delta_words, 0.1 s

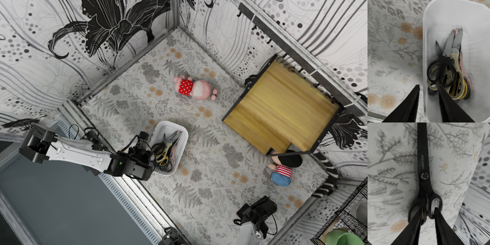R 307 977 -262, 30 91 -30, 62 -42 -66, 27. L -170 930 42, 30 89 34, 92 -18 -34, 34. Camera 997, 0 98 19, 100 0 0

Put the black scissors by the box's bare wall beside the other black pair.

R left 1 up 51 away 4 tipaway 1 tipright 2 close 1 L left 6 up 35 near 2 tipright 1 open 1
